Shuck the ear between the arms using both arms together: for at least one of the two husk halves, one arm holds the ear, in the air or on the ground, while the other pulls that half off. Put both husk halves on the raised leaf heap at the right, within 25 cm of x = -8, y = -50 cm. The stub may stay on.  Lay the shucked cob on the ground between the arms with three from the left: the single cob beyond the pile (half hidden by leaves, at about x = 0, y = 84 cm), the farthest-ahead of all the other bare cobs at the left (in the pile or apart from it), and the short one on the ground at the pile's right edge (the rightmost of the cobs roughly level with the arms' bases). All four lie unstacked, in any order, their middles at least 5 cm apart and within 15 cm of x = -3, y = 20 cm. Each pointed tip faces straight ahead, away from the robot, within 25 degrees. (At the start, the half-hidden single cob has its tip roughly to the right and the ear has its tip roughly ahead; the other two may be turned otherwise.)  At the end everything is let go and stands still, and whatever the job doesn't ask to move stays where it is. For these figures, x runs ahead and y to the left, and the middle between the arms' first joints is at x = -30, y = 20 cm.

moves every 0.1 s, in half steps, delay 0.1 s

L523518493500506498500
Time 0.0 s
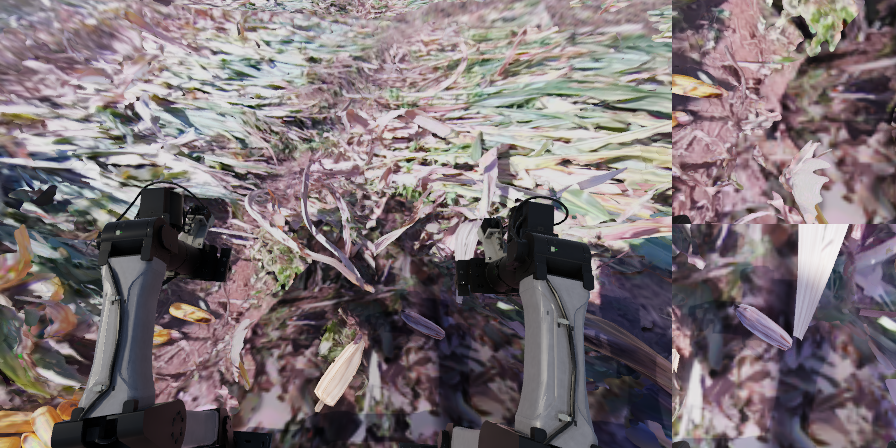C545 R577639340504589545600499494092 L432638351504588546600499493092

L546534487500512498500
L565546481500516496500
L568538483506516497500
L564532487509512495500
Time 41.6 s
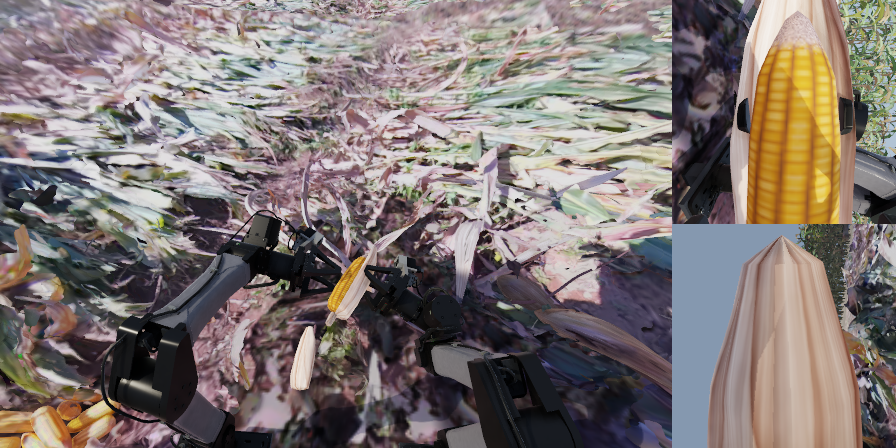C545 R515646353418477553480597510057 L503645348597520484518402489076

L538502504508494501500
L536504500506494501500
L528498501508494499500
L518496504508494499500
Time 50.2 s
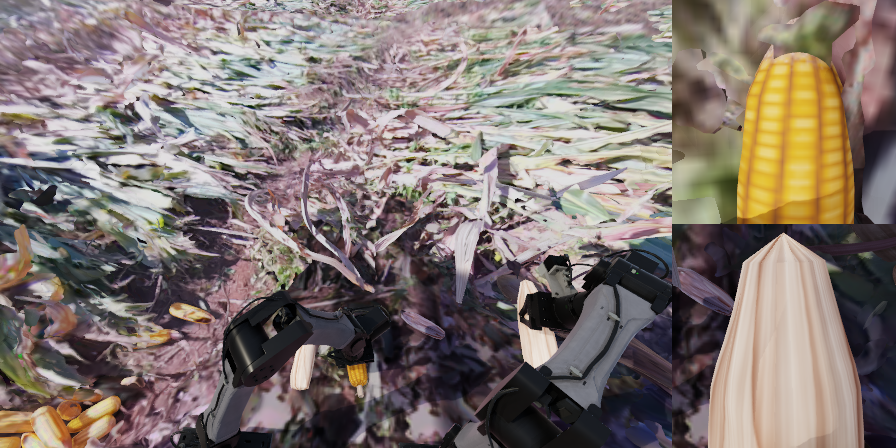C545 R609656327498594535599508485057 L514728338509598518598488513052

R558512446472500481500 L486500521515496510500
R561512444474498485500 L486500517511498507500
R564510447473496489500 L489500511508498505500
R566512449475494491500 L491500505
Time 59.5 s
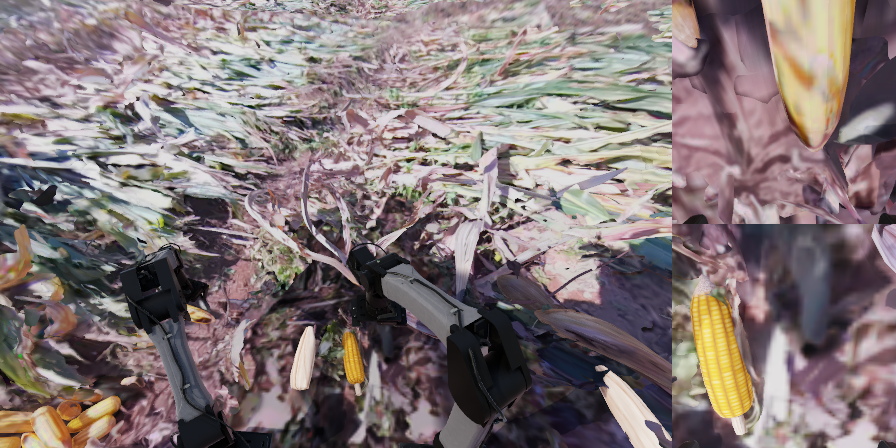C545 R527691345508599510600493496083 L384734381506600497535501594077

R420534527510510503500
R418530531511508505500
R414528535513508506500
R416526535513508506500
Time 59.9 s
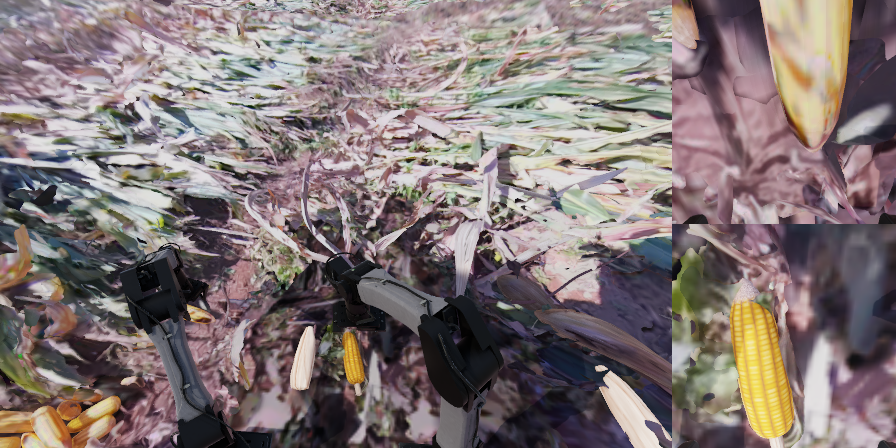C545 R515699345507599510600493496083 L383734381506600497535501594077

R414528535513508506500
R414530533513508506500
R416530533514508504500
R416530533514508504500
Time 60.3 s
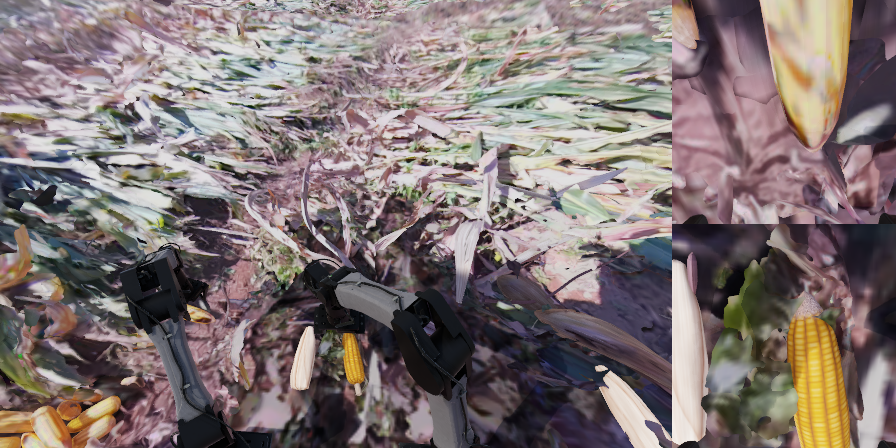C545 R502705347505599512600496496083 L383734381506600497535501594077

R416530533512508503500
R424528532512508503500
R445518528512508501500
R455516525512508501500
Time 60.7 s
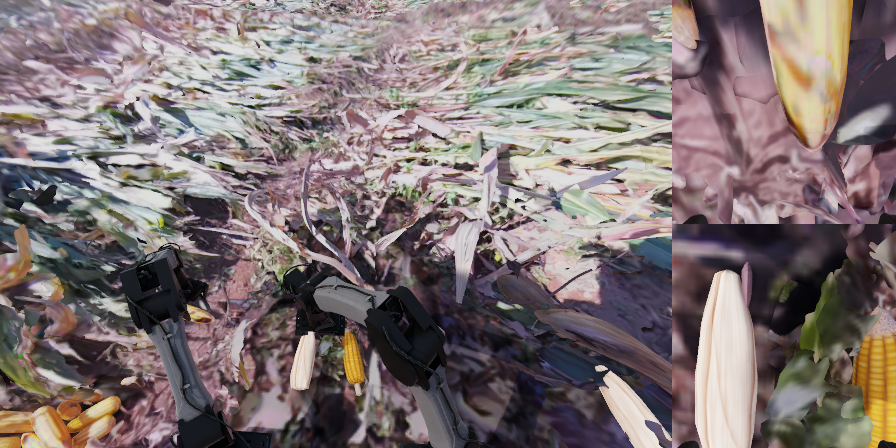C545 R490711350503599514600498496083 L383734381506600497535501594077

R459512524510508499500
R459514526510506499500
R463514522510506499500
R472510517508506499500
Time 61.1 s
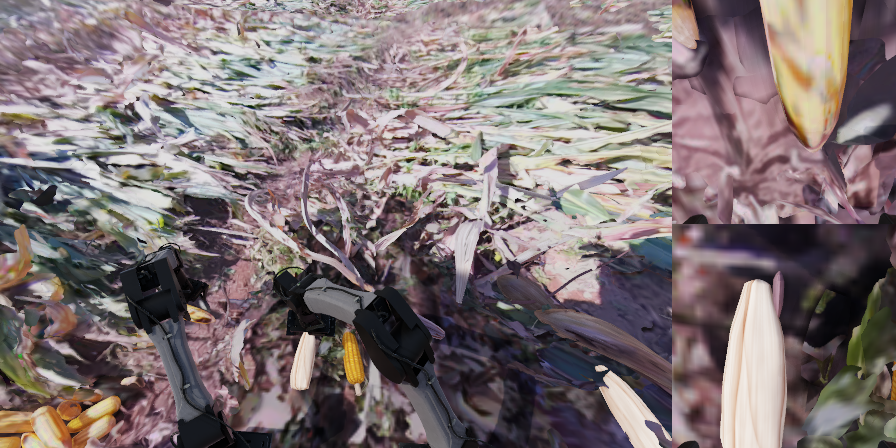C545 R484714351501599515600499495083 L383734381506600497535501594077

R476508517508506499500
R476506519510506499500
R478508518508504497500
R478508518508504497500
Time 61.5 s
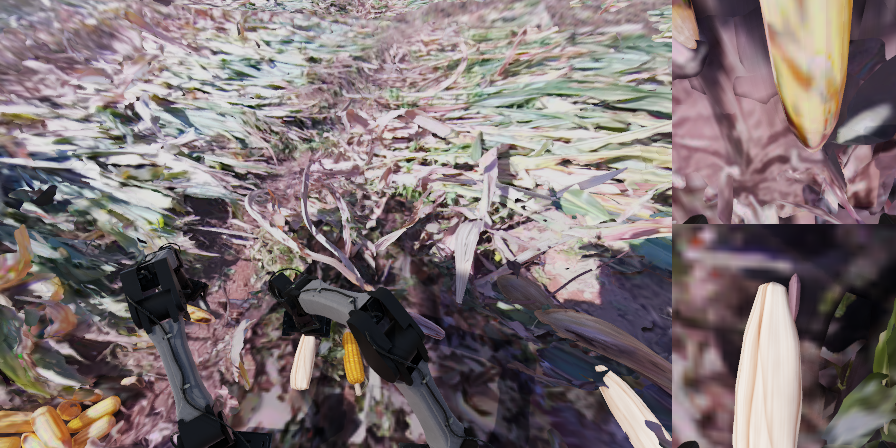C545 R481715351501599515600500494083 L383734381506600497535501594077

R478508518508504497500
R486504515508506497500
R490502513508506497500
R494500513508504497500
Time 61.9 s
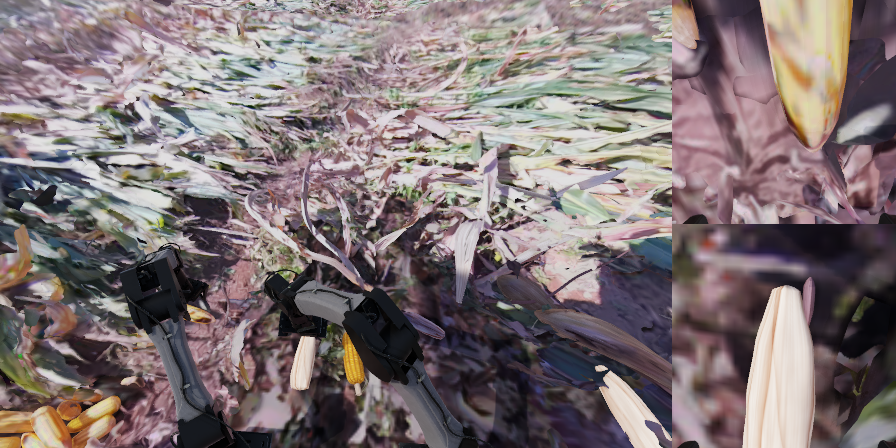C545 R479717352501599516600500494083 L383734381506600497535501594077

R494500513508504497500
R494500513508504497500
R496500514506504497500
R495500511506504497500
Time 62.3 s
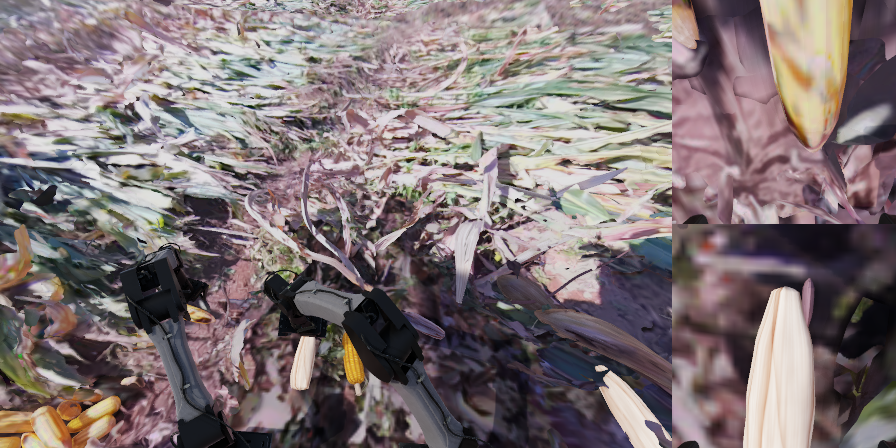C545 R478716352501599517600500494083 L383734381506600497535501594077

R497502508
R500502504
hold
hold
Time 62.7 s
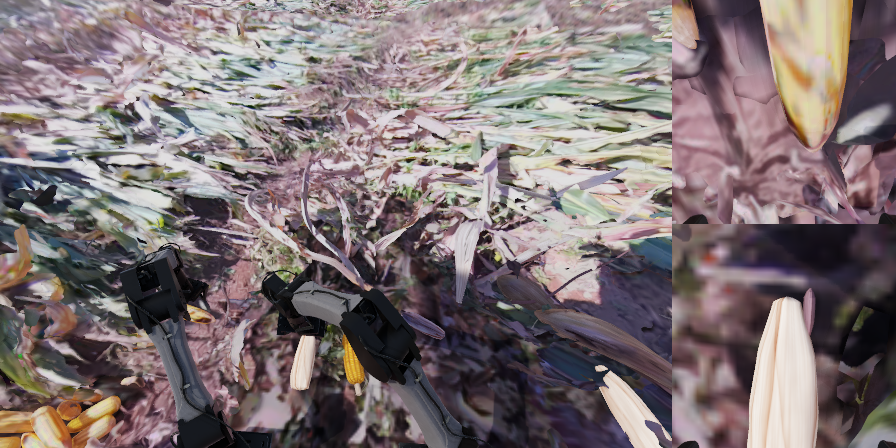C545 R478717354503598520600499492083 L383734381506600497535501594077

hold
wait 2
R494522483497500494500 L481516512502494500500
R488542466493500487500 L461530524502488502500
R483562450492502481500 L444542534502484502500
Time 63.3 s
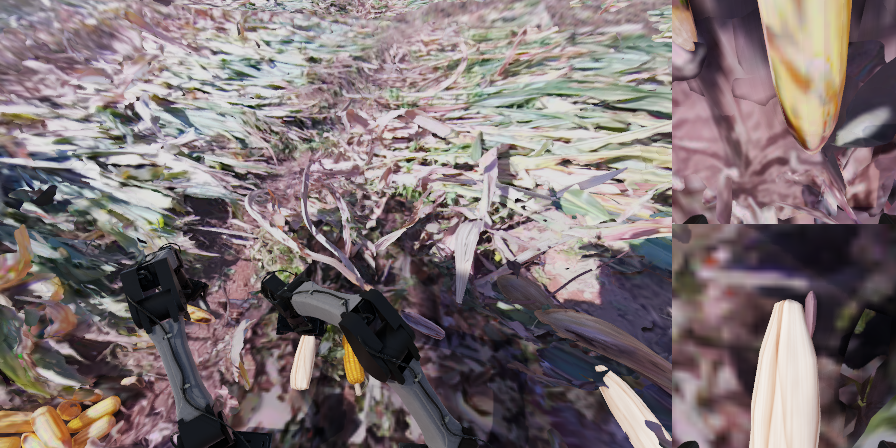C545 R477718354503598520600498492083 L383736382506600498535500594077

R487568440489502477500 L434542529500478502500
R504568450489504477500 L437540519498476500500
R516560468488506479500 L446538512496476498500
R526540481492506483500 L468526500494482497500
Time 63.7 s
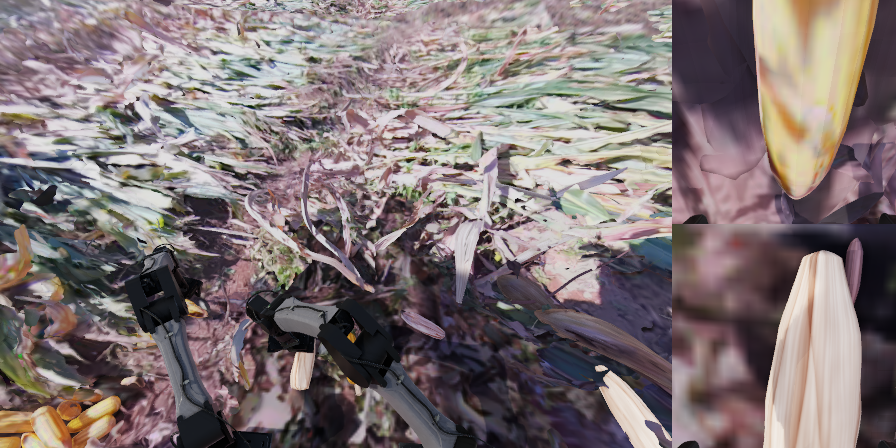C545 R472729346511598516599490493083 L373744390504600502528497596077

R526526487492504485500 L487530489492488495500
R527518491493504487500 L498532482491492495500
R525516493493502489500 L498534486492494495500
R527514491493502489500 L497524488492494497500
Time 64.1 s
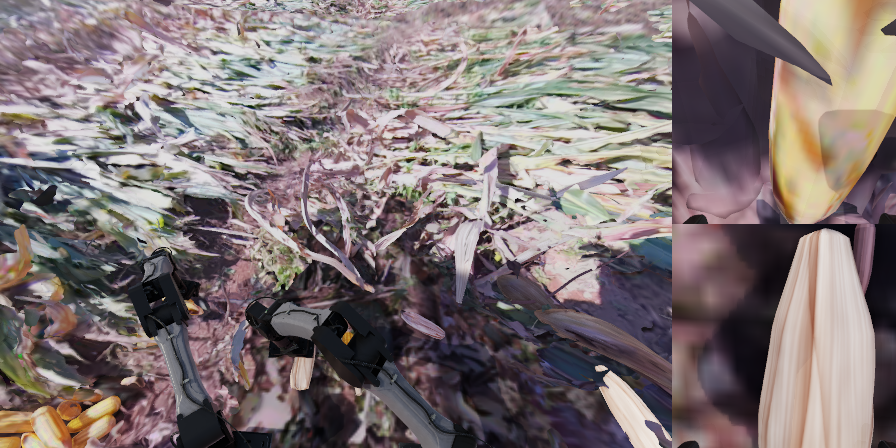C545 R472734345515598514599486492083 L370750392504600501525498597077

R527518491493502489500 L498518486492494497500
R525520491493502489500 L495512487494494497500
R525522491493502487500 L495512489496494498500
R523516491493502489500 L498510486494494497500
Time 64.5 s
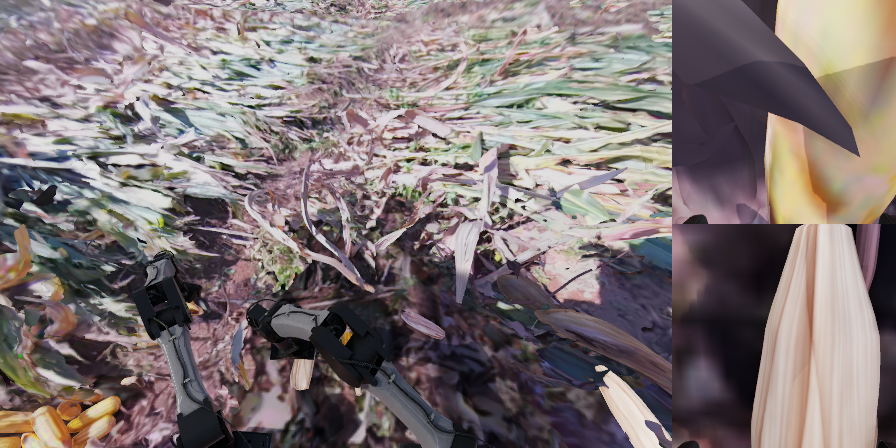C545 R473737345517598513598484492083 L370754392505600500525498597077

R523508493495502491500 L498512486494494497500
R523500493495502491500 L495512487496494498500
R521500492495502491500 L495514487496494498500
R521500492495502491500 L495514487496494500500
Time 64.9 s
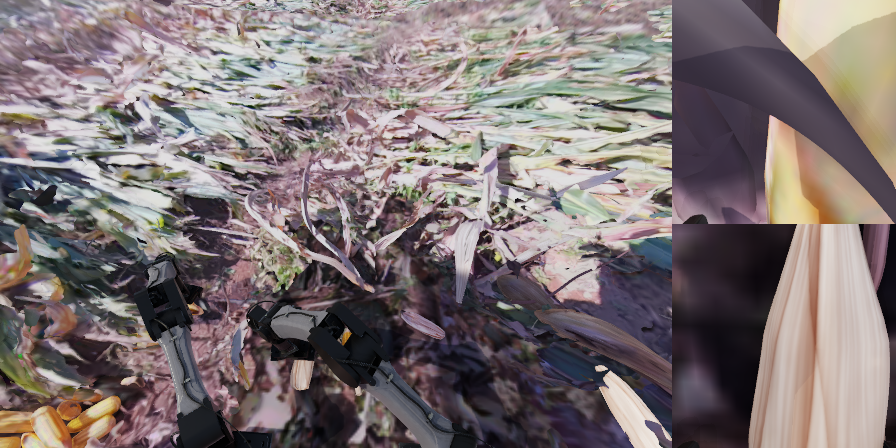C545 R473739345518598513598483492084 L370756391506600499525499597077

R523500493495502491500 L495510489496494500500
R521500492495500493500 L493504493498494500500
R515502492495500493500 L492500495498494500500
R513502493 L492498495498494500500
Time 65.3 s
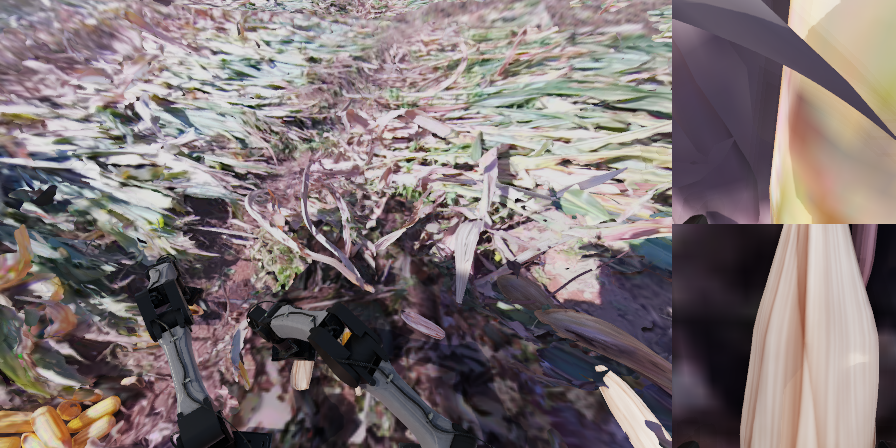C545 R474739344519597512598482492084 L371758391506600499525500597077

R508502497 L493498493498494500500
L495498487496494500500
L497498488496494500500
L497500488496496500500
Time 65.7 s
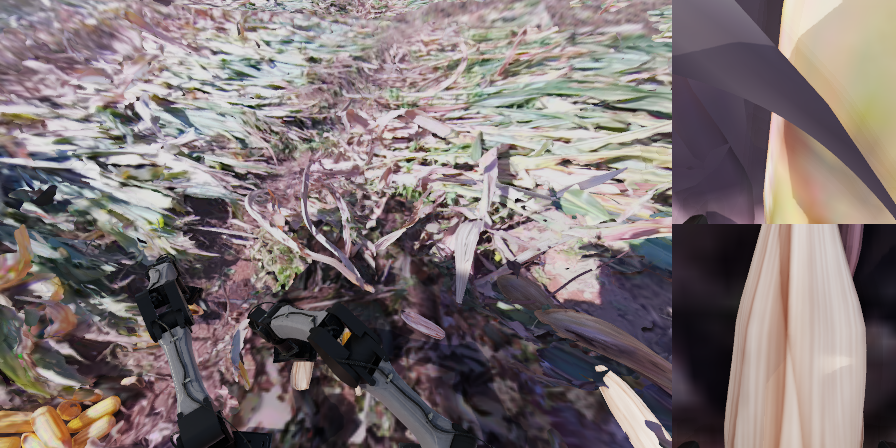C545 R476739343522597510597479492084 L370758391506600499523499597077

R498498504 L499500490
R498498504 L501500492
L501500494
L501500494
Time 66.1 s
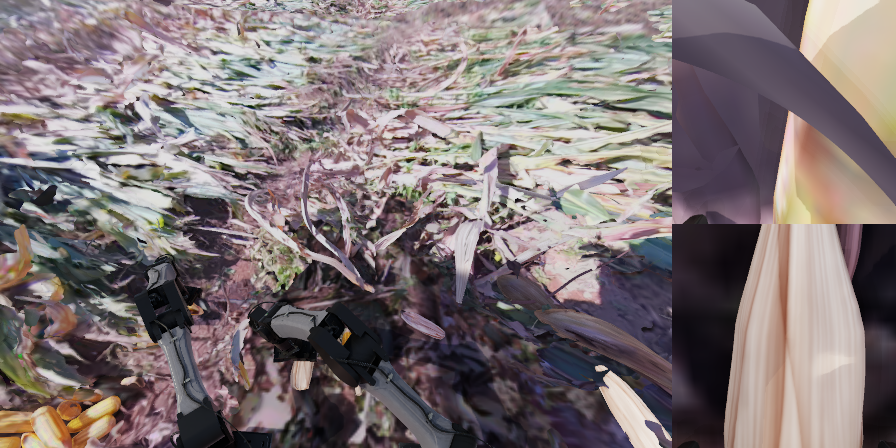C545 R476739343522597510597479492084 L369758391506600499522499598077

L501498494
L501500494
L501500494
L501500494
L501500494
L501500494
L501500494
L498488502498500500505
L495476511498500500505
L485468525503502506505
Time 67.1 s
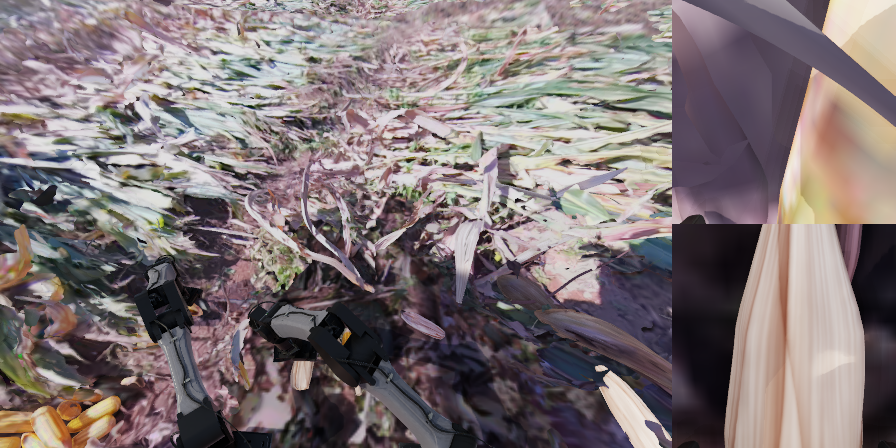C545 R476739343522597510597479492084 L370757390506600497522502598080

L480472534509506511500
L484484520506510515500
L479488528510514519500
L467482541517518528500
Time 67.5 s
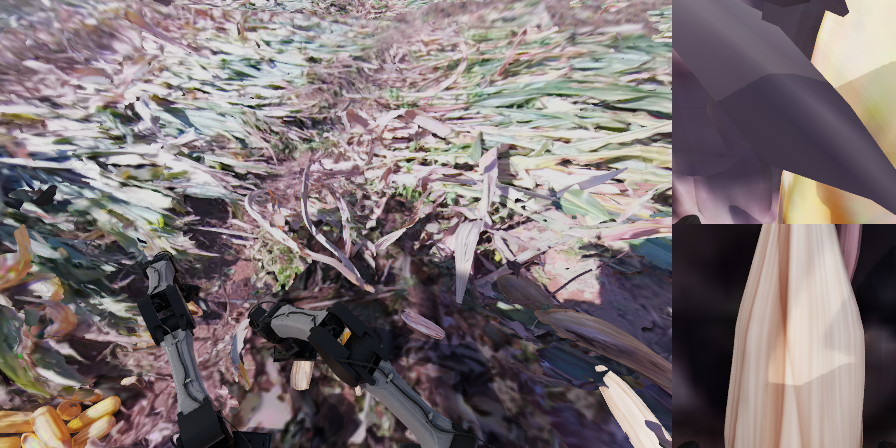C545 R476739343522597510597479492084 L368756389504600494522505597084

L448458567530524538500
L435446581535526546500
L427442592539528551500
L422444600541528551500
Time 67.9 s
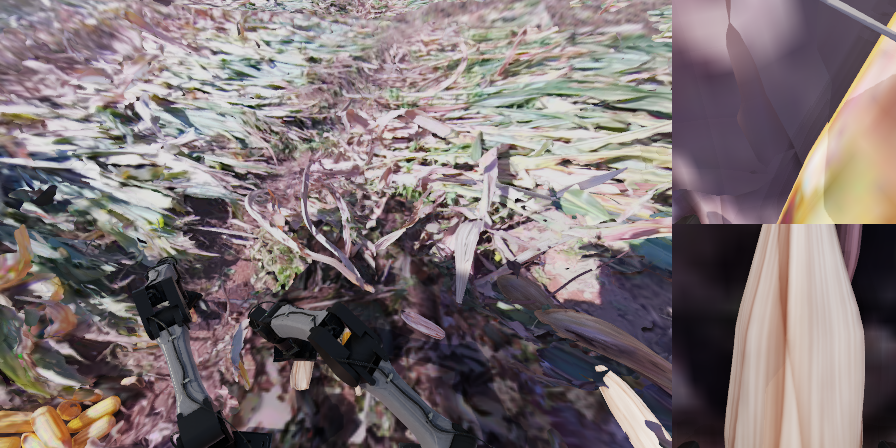C545 R476739343522597510597479492084 L367758385497600492528508596084

L424448600541526549500
L435456595536522540500
L446462589532516534500
L455464581529512527500
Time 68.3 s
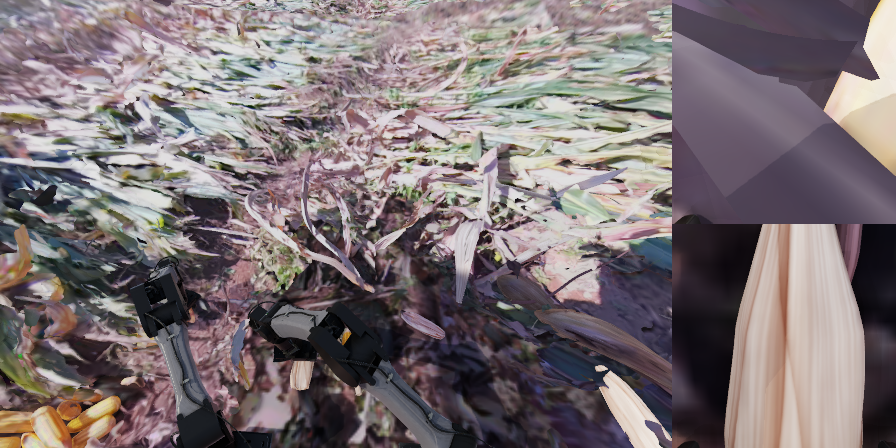C545 R476739343522597510597479492084 L362759388485599499535507593084

L463468574526510521500
L472476567522510517500
L475482566521510514500
L475488566521510514500
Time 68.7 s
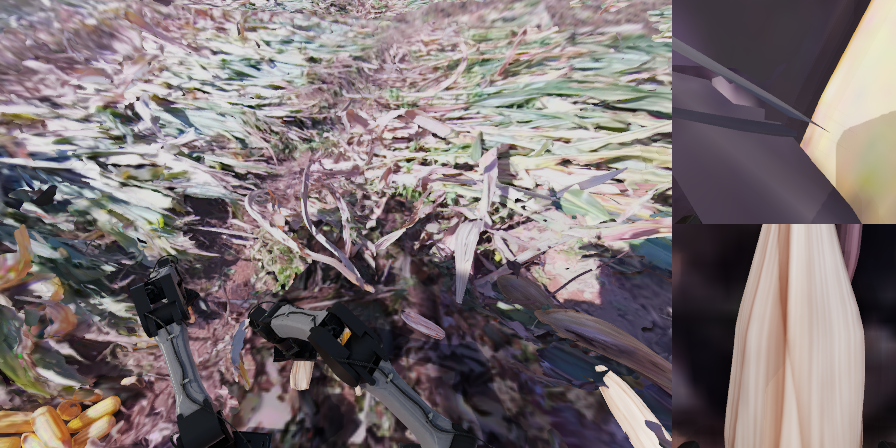C545 R476739343522597510597479492084 L360759390481598501536506593084

L477494564521510514500
L484500555517510512500
L486500551517510512500
L486496555519510512500
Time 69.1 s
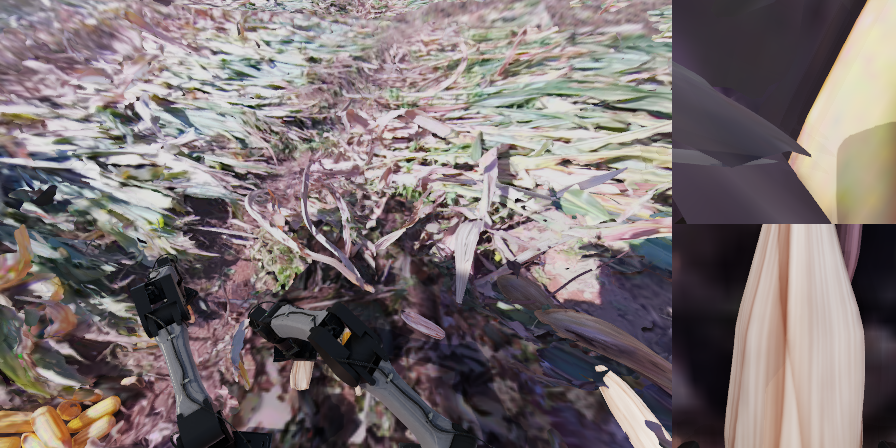C545 R476739343522597510597479492084 L359759391480598502535506593084

L484492557519510512500
L486492555519510510500
L486492553517510510500
L486492551517508510500
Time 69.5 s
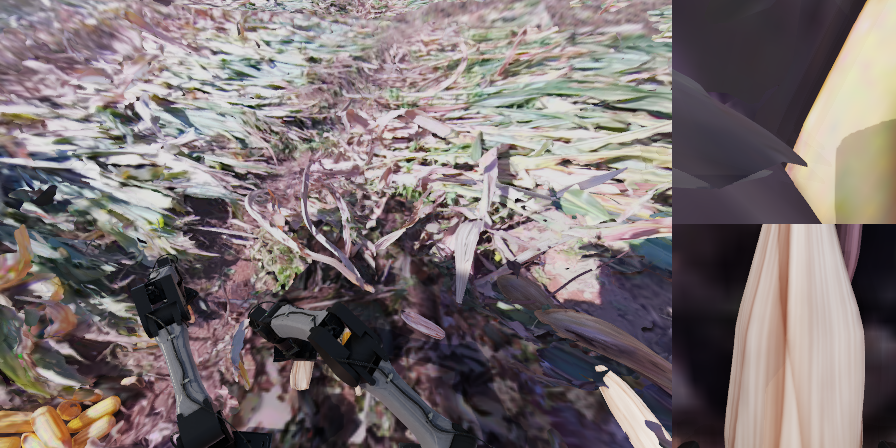C545 R476739343522597510597479492084 L358759392479598503536505593084

L491492545515506508500
L496494534511506505500
L498496522508504503500
L497498510
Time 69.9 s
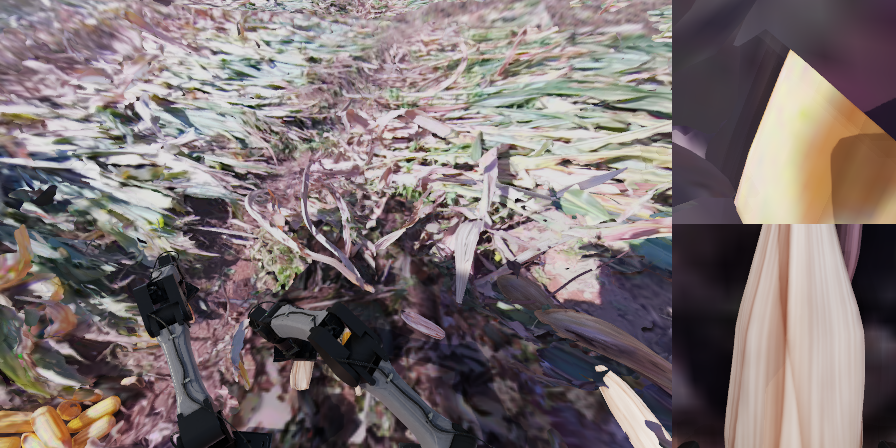C545 R476739343522597510597479492084 L357758397475596509539501592084

hold
hold
hold
hold
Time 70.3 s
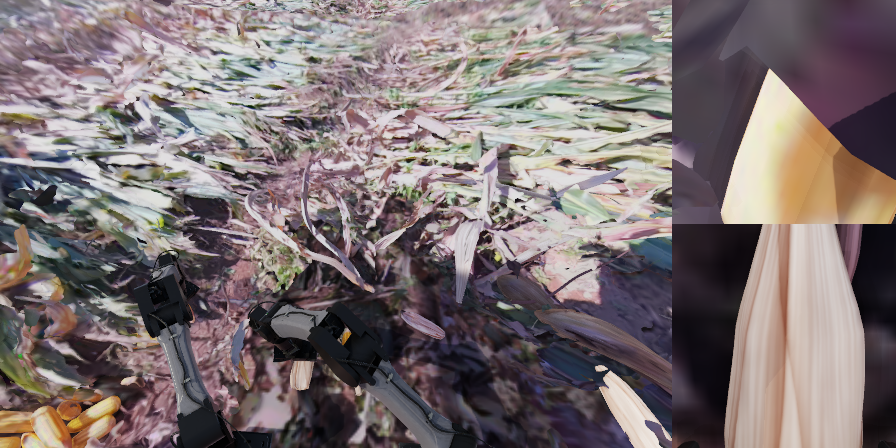C545 R476739343522597510597479492084 L357758398474596511540500592084

L498500498498510496500
L496500498498520496500
L496498498497530494500
L495500493497534494500
L489498491497536494500
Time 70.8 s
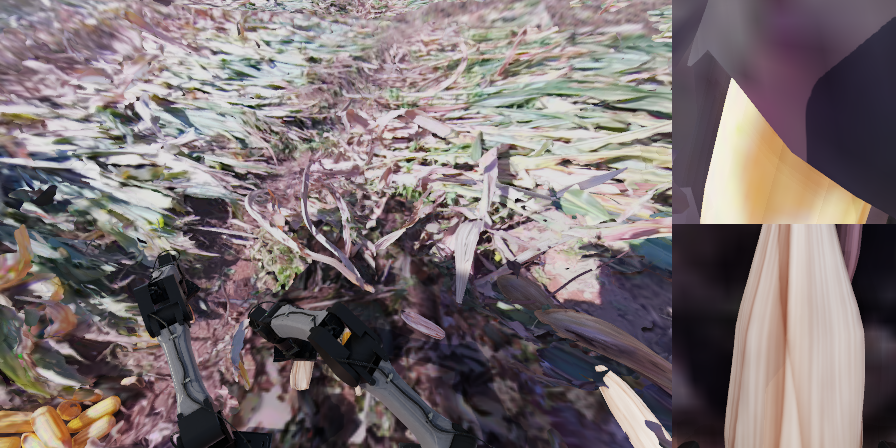C545 R476739343522597510597479492084 L358758399477596513549500587084

L487498489495536493500
L491498491497526494500
L497498490497516494500
L504504484495508493500
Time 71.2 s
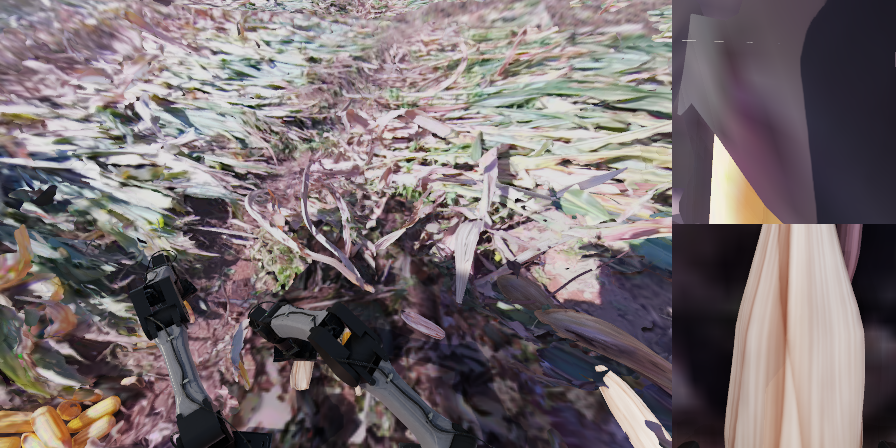C545 R476739343522597510597479492084 L355757400479596517562499579084

L506504483495504493500
L504504482495502493500
L504504482495500493500
L502504482494500495500
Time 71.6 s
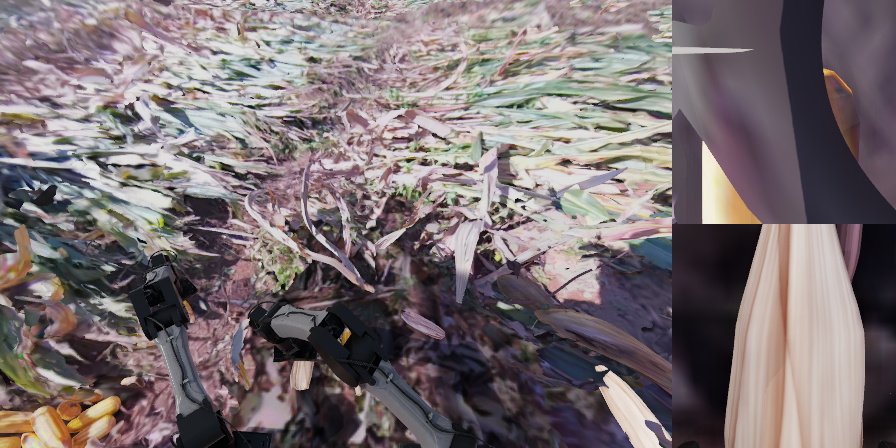C545 R476739343522597510597479492084 L355757400480596518564499577084

L502502486
L501502492
L502500496
hold
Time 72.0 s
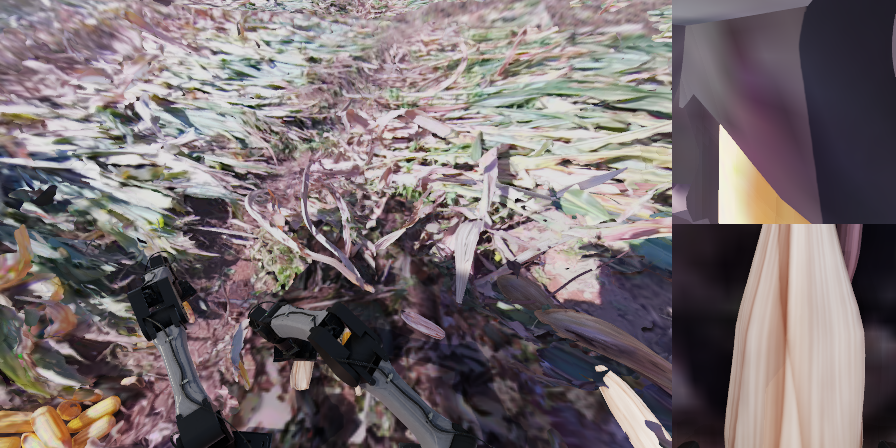C545 R476739343522597510597479492084 L355757398482597516564500577084

hold
hold
R500500500502500500495 L500500500500500500495
R500500500502500500495 L502500502500500500495
R500500500500500500492 L500500502500500500492
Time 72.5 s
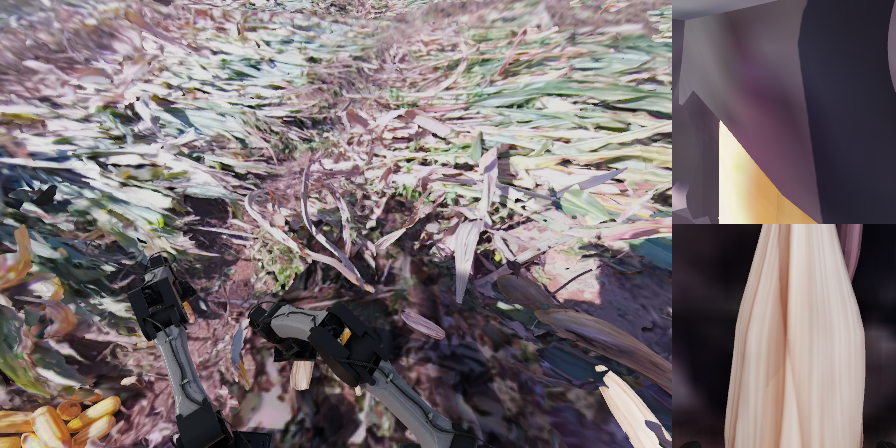C545 R476739343522597510597479492082 L355757398482597515564500577083

R500500500502500500492 L500500502500500500492
R500500500500500500492 L500500502500500500492
R500500500500500500492 L500498502502500500492
R500500498500500500492 L500500504502500500492
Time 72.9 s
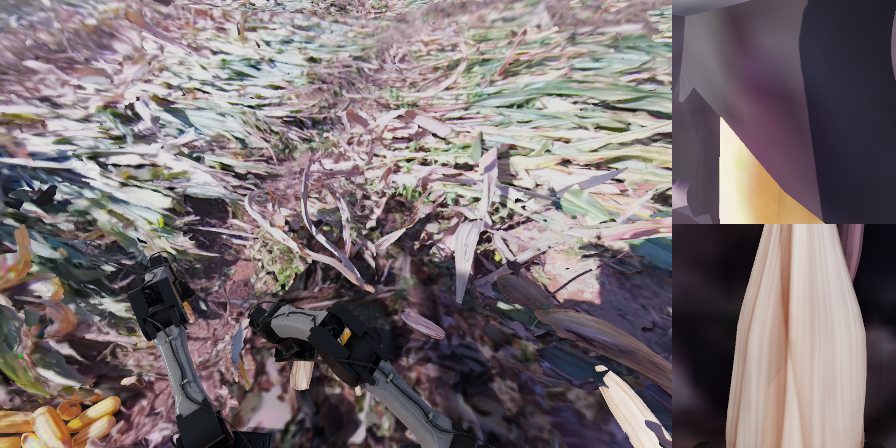C545 R476739343522597510597479492069 L356757398483597515564500577070

R500500498500500500492 L500500502500500500492
R500500498500500500492 L500500500500500500492
R502500500500500500492 L500500502500500500492
R500500500500500502492 L500502500500500500492
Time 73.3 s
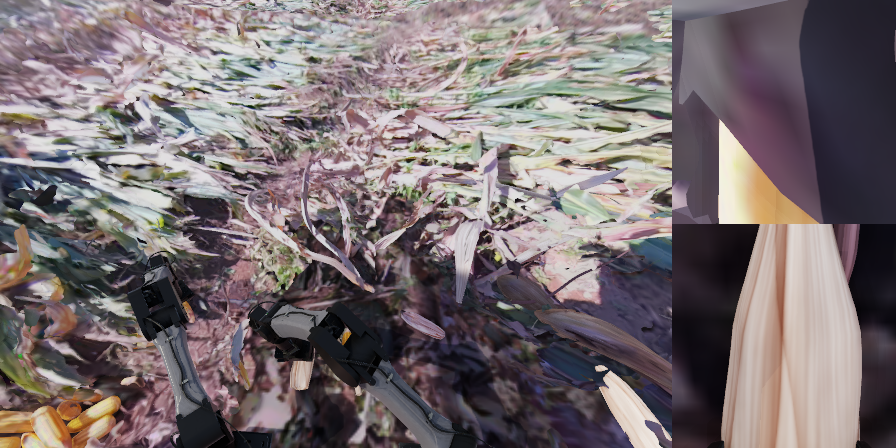C545 R476739343522597510597479492057 L355757398483597515564499577059

R500500500500500502492 L500500500500500500492
R500500498500500502492 L500502500500500500492
R500500500500500502492 L500502500500500500492
R500500500500500502506 L500500500500500500495
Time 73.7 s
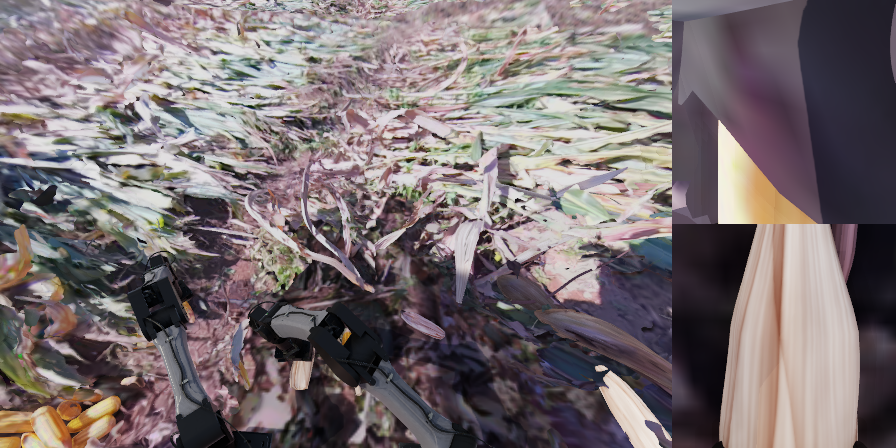C545 R476739343522597510597479492054 L356757398483597515564499577051

L500500500500500500495
R498476500502500504500 L500456500504498502506
R498454500505500507500 L500414500506500505500
R498432500507500509500 L513386495506506505500
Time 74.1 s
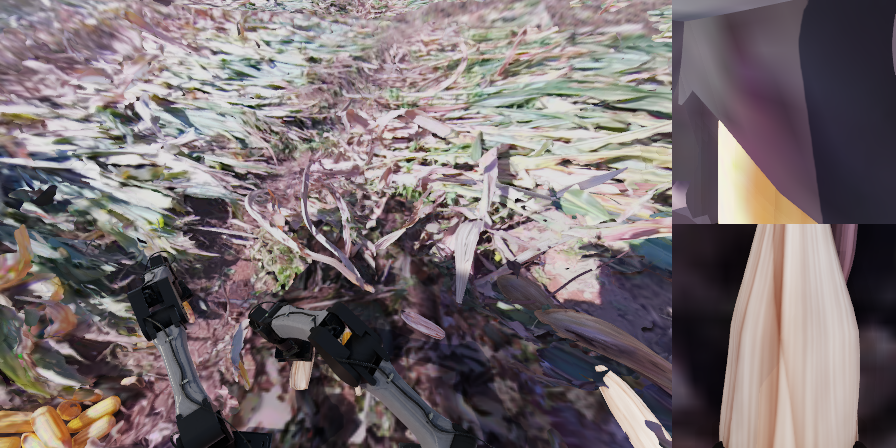C545 R476739343521597511598480492054 L356757398483597515564499577051

R498412502507500511500 L518358502508514505500
R489394509509500511500 L533356512511530509500
R487388511507500509500 L548366517515542510500
R495416508 L565388513517552510500
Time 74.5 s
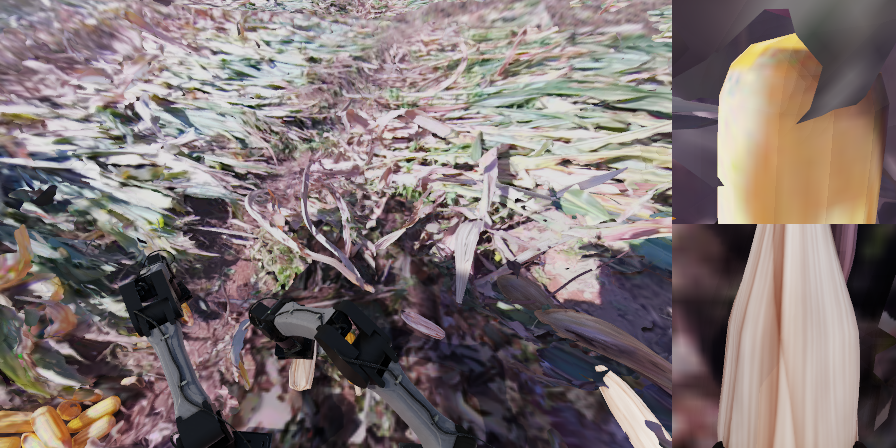C545 R476730343516598513598485491054 L361748391487599511569501573051

R502442502 L576408521519560510500
R502456500 L578416523519562510500
R502460502 L574412526521562510500
R500458504 L569406528525562513500
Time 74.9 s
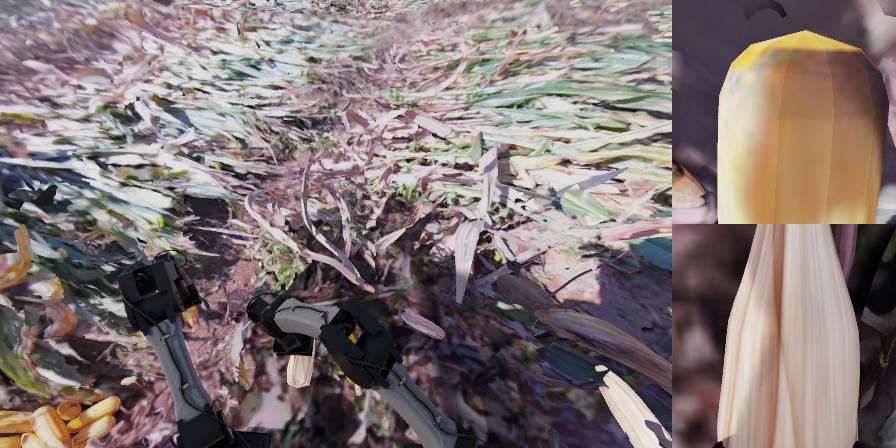C545 R476726343516598513598485491054 L375743386493599512585500552051

R498462504 L570404526525562511500
R500470504 L545416531525546511500
R500482502 L543424531523542509500
R502496500 L541430527523538509500
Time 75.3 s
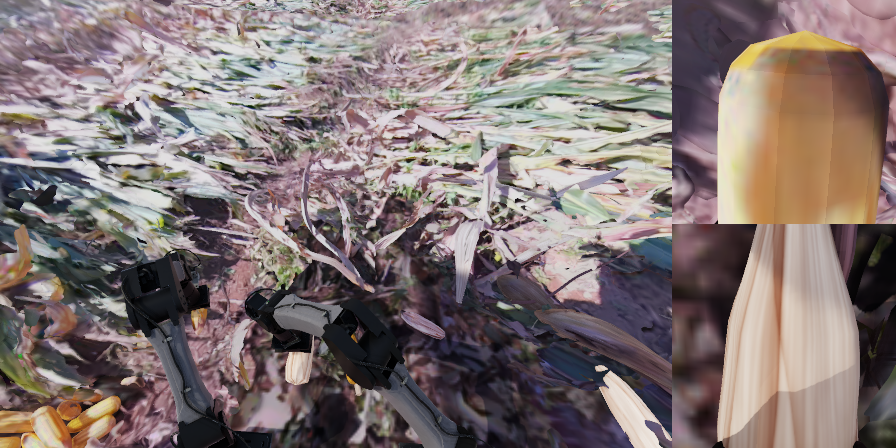C545 R475722343515598514599486491054 L386738384497599516596499528051

R504504500 L548432517519538508500
R502504502 L538432524519530506500
R502504502 L531434530521526506500
R502504502 L525436529521522506500
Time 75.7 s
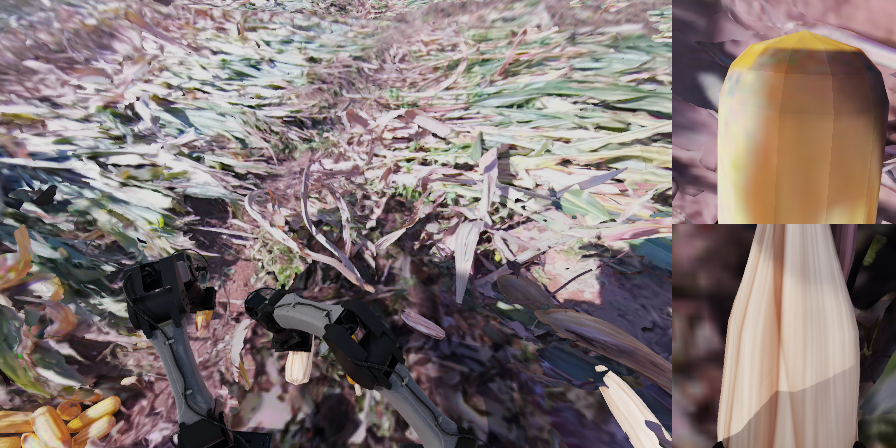C545 R475721343516598514599485491054 L392736382499599517599499513051

R502504502 L526440521519522506500
R502504502 L526440523519520506500
R500504502 L523440525519520506500
R502504502 L521440527520518504500
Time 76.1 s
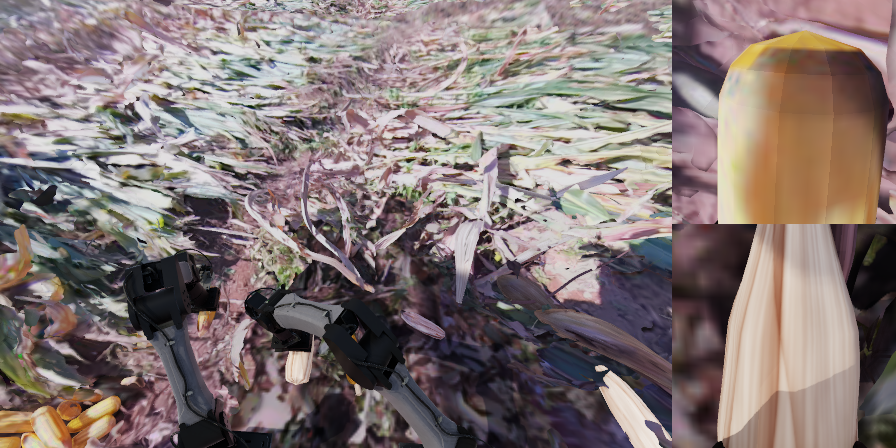C545 R475721343516598514599485491054 L395734381500599517600499505051

R502504502 L521440527520516504500
R500504502 L523442525520516504500
R500504502 L520446522520514504500
R500504500 L515448526520510504500
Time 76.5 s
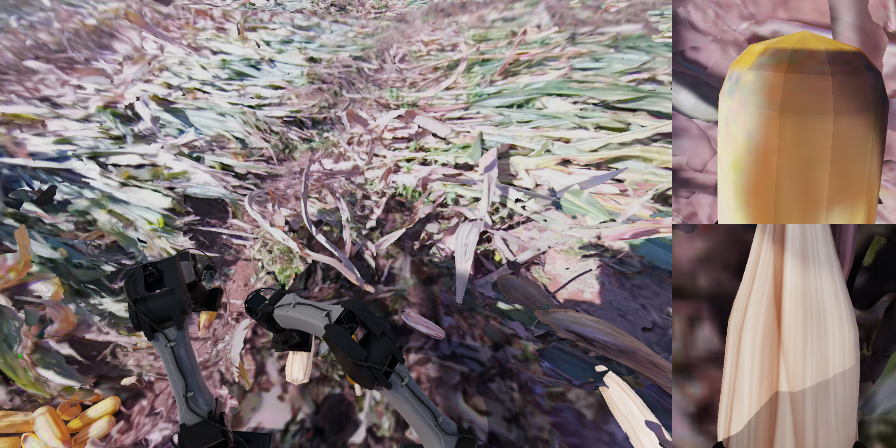C545 R475721343516598514599485491054 L398733381502598517600499499051

R500504500 L507448527520506504500
R500504500 L505448529520506504500
R500504500 L505448529520506504500
R500504500 L505448529520504504500
